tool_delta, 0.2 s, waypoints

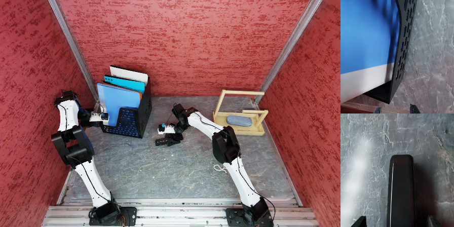R 2 858 494, -56 80 -21, -21 10 97, 61. L -394 764 544, 26 93 26, 0 26 -96, 28. Camera 895, 1 78 63, 100 -2 0

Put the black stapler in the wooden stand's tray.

R493504513499497501499 L500500500500500500499
